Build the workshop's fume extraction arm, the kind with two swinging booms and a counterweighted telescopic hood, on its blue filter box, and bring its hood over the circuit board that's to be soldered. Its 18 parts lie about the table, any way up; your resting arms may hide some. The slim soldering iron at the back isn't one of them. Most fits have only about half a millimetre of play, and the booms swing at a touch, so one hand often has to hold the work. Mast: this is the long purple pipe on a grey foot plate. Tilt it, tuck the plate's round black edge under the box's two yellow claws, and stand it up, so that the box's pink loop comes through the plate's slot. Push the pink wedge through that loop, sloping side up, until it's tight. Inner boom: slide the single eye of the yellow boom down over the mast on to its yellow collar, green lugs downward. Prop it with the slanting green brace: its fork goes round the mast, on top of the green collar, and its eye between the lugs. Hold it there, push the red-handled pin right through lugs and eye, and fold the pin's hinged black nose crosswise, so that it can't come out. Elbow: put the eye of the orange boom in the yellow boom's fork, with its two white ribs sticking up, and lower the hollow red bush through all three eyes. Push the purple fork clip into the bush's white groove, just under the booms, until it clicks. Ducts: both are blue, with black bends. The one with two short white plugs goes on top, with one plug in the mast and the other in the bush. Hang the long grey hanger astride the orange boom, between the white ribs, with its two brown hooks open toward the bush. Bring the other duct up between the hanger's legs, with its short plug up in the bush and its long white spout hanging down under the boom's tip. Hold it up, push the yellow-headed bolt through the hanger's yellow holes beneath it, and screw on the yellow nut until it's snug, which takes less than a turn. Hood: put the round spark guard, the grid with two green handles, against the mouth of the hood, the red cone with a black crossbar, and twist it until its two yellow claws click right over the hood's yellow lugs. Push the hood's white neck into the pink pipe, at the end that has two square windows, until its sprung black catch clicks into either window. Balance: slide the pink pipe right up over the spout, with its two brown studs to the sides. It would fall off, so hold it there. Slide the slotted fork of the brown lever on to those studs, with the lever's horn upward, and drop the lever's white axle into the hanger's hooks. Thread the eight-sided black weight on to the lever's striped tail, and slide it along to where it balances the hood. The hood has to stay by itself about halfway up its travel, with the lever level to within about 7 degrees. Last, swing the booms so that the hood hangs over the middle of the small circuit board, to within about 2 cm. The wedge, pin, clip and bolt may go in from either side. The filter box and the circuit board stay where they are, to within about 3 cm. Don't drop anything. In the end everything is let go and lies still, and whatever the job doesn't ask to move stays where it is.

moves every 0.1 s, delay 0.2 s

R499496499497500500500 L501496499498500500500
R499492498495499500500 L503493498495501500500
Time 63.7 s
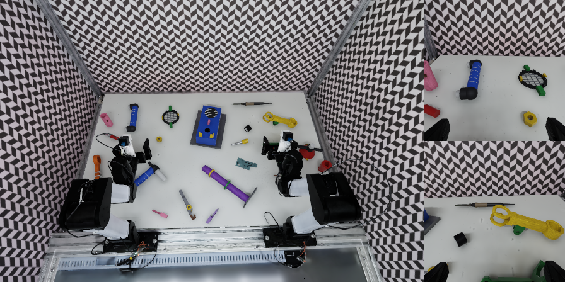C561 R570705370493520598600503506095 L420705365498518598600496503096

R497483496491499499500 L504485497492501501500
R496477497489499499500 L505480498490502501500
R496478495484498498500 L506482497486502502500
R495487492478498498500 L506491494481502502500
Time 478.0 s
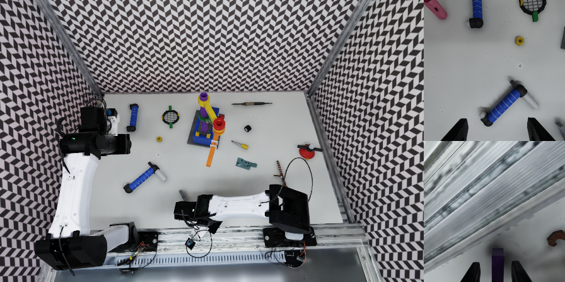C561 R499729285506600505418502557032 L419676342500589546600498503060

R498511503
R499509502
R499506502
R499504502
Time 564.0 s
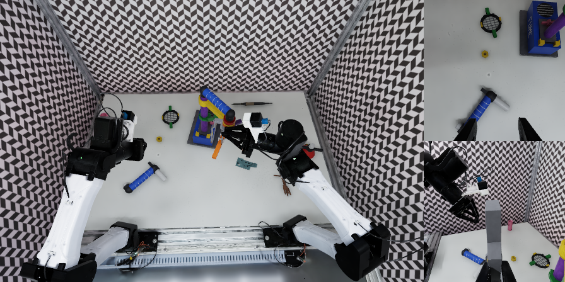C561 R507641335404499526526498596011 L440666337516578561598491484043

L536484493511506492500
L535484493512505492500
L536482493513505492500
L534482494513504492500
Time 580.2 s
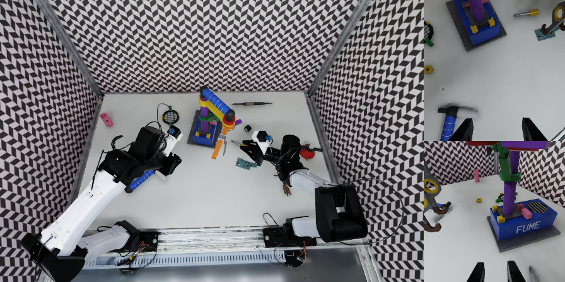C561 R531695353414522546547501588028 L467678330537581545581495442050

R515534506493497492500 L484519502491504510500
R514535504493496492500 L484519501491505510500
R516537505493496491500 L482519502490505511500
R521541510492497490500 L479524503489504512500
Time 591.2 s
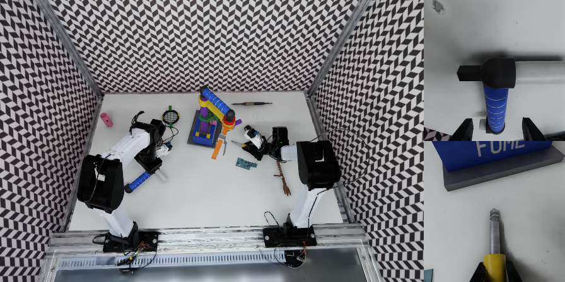C561 R539732371426556539548503587020 L432720335478596485572506431050

hold
L495500496503500496500
L489501491506500491500
L483499486510501484500
L482495488515502479500
L485495492517504478500
L490497495516505479500
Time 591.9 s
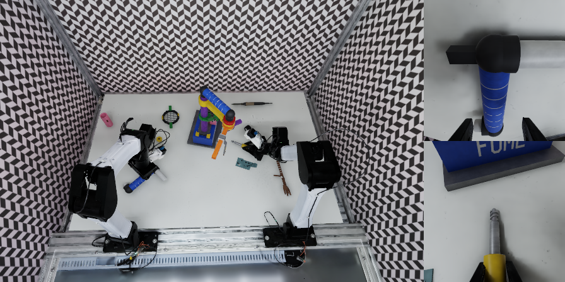C561 R539732371426556539548503587020 L427722329487598488575502433050

L495499499514507482500
L501499503510507487500
L502498504509507489500
L502497504509506490500
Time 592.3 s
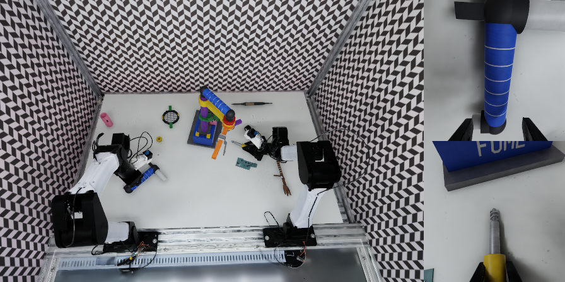C561 R539732371426556538548504587020 L421721324504600501576498435050

L499497500508504491500
L499496500508504491500
L500496501508504491500
L500497501507504491500
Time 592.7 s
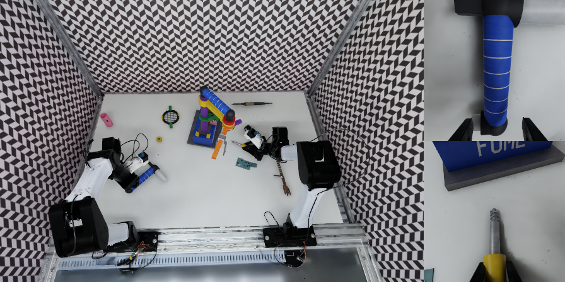C561 R539732371426556538548504587020 L419722322512599507574495433050

L500497500507504492500
L503496502506504494500
L504496504505503496500
L506496505504503497500
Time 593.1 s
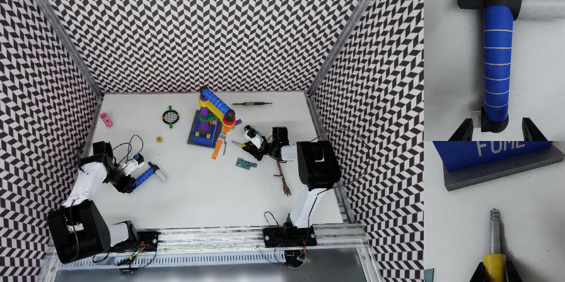C561 R539732371426556538548504587020 L417722321518598511574494433050

L505497505504502497500
L504497504504502498500
L504497504503502498500
L503497504503501498500
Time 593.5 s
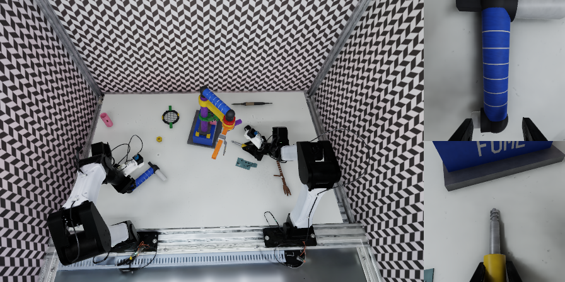C561 R539732371426556538548504587020 L418721321520597512572494431050

L502498503
L501498502
hold
hold
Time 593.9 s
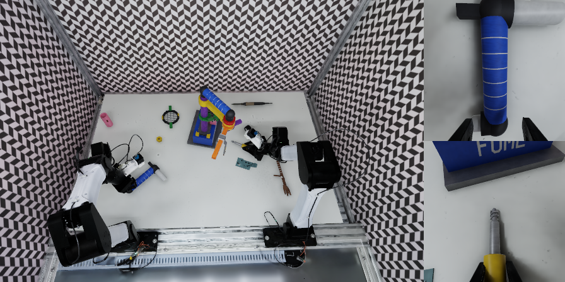C561 R539732371426556538548504587020 L418721322522597514572494430050

hold
hold
L505500505497500505500
L511500509494500510500
L518500516489500517500
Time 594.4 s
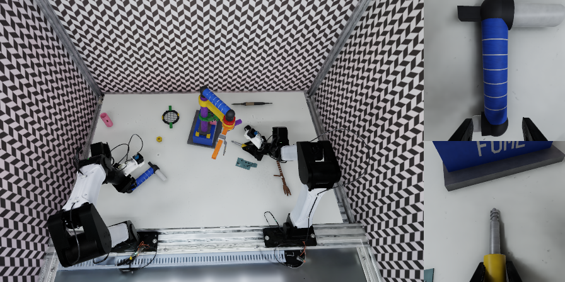C561 R539732371426556538548504587020 L418721322522596515572494430050

L517500520487497522500
L507501515489494518500
L499501508491492517500
L496501504491492516500
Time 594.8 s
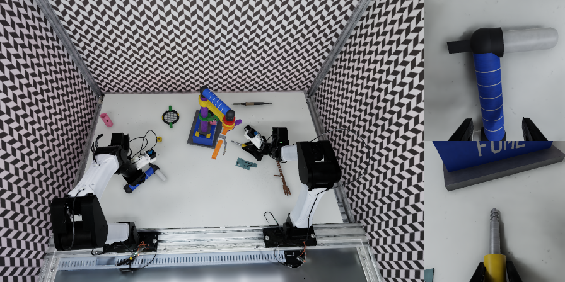C561 R539732371426556538548504587020 L427720328512599506567497425050

L501500506491494517500
L505500508491496517500
L503500507491496517500
L501500506492496516500
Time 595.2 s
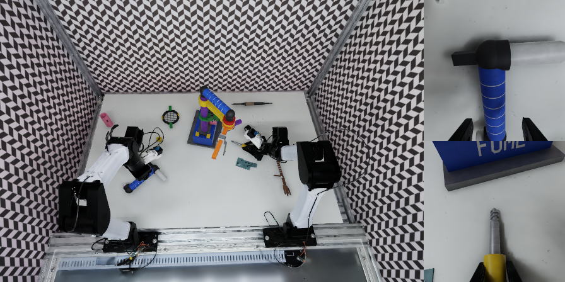C561 R539732371426556538548504587019 L429721331500600499570499428050

L499500503493496514500
L499499502493496513500
L499499502493497513500
L500499503494498513500
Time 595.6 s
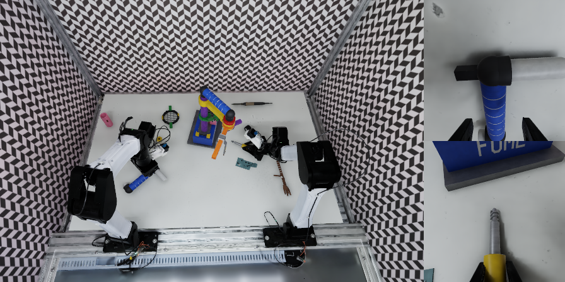C561 R539732371426556538548504587019 L432721334490599492570501429050

L499500501494498512500
L497499499495498510500
L495499498496498508500
L494499497497499507500
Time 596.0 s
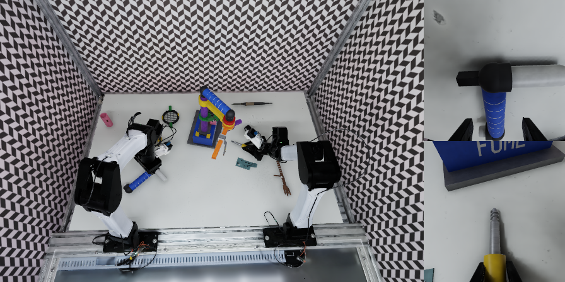C561 R539732371426556538548504587019 L433721336484598488571503430050

L495500498498499506500
L495500498498500506500
L495500499498500506500
L496500499498500505500
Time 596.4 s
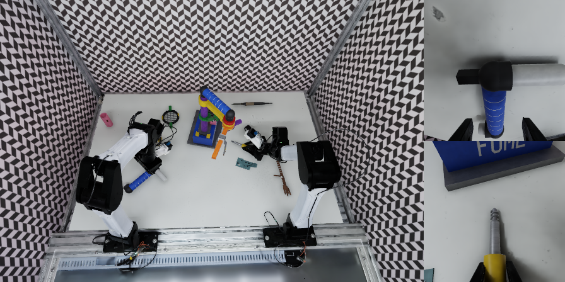C561 R539732371426556538548504587019 L433720335482598487572503431050

L497501499499500504500
L498500499
hold
hold
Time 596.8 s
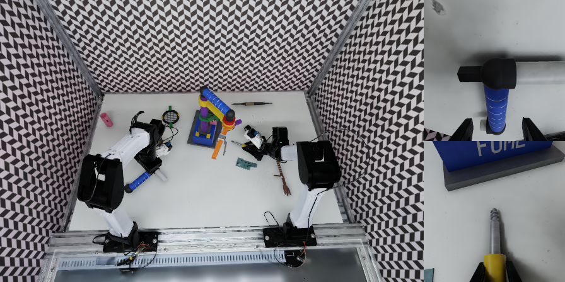C561 R539732371426556538548504587019 L432720335478596485572505430050

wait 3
L498510499
L496517498500499499500
L495521497
L495522497
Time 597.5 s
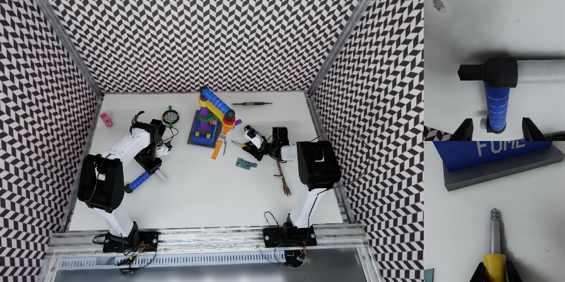C561 R539732371426556538548504587019 L432721335477596485572506430050

L495519499
L496517500
L496516500
L496514500
